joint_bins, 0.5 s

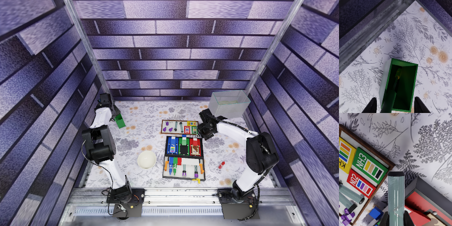R joints 25 99 69 -42 -1 86, 346 -145 86, 30 14 -94, -83 -46 -33, 16. L joints 17 108 88 -36 -2 -27, 468 457 148, 54 22 -81, 64 -74 22, 44. Camera -143 68 886, 65 0 -76, 0 -100 0

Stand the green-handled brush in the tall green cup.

128 128 128 128 128 128 0 128 128 128 128 128 128 121
